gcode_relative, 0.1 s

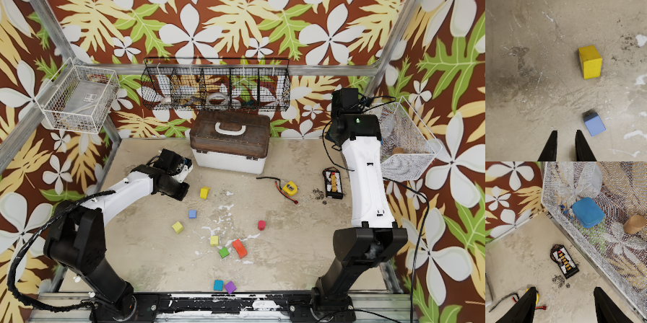R 411 -389 354, 52 -48 -71, -64 -77 5, 58. L 371 173 104, 34 -14 -93, -43 -90 -2, 15. Camera -108 -60 898, 62 0 -78, 0 -100 0

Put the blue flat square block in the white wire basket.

T1 G91 G1 X0.3 Y0.0 Z0.0 A0.0 B0.0 C0.0 S58.0
T2 G91 G1 X-7.2 Y-4.1 Z1.8 A0.0 B0.4 C2.9 S56.2
